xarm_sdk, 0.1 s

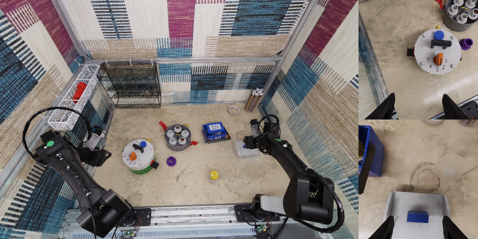R 345 -348 114, 62 3 -78, 13 -99 6, 64. L 217 396 262, 52 -24 -82, -42 -91 0, 65. Camera -113 60 882, 63 -1 -78, -3 -100 -1
right.set_servo_cartesian([345.2, -348.0, 114.0, 175.4, -38.4, 10.5])
right.set_gripper_position(585)
left.set_servo_cartesian([216.7, 396.1, 261.7, 180.0, -34.7, -25.1])
left.set_gripper_position(598)

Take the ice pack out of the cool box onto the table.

right.set_servo_cartesian([351.1, -309.2, 137.3, 171.8, -32.3, 34.3])
right.set_gripper_position(663)
left.set_servo_cartesian([216.7, 396.1, 261.4, 179.9, -34.7, -25.1])
left.set_gripper_position(608)
